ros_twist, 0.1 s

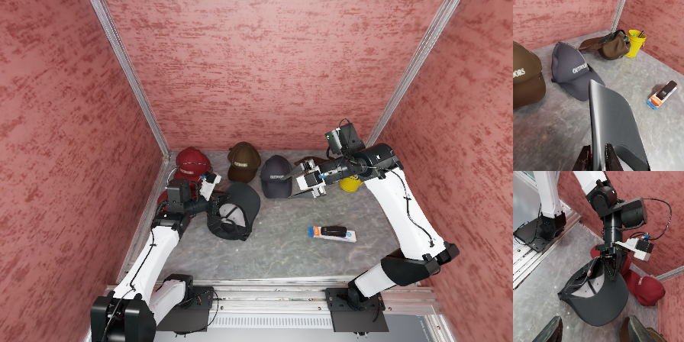R 214 -34 417, -12 89 -45, 78 36 51, 48. L 294 166 241, 56 -74 -37, -71 -66 23, 10. Camera -117 60 890, 63 -1 -77, 1 -100 1

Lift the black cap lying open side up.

right_twist: {linear: {x: 0.000, y: 0.000, z: 0.000}, angular: {x: 0.00, y: 0.00, z: 0.00}}
right_gripper: {position: 0.048}
left_twist: {linear: {x: -0.052, y: -0.050, z: 0.086}, angular: {x: 0.02, y: -0.69, z: -0.27}}
left_gripper: {position: 0.000}
